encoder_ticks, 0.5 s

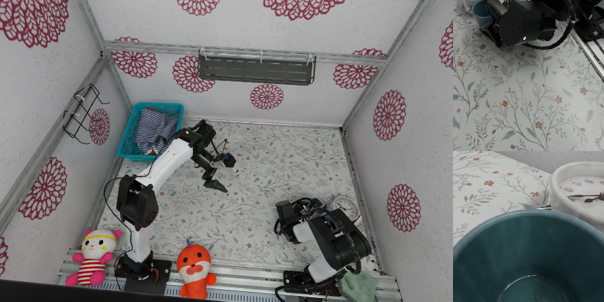R joints 24 97 17 20 64 55, 271 -352 27, 58 -73 -35, -77 -63 3, 72. L joints -26 112 104 -75 55 80, 288 11 218, -29 -76 -58, -94 35 1, 91. Camera -112 -1 972, 57 4 -82, 8 -100 1
2326,3149,2242,2271,2778,2669,72,1758,3325,3229,1193,2677,2962,91

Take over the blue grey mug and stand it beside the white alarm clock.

2326,3159,2241,2285,2761,2677,92,1758,3325,3229,1193,2677,2962,91
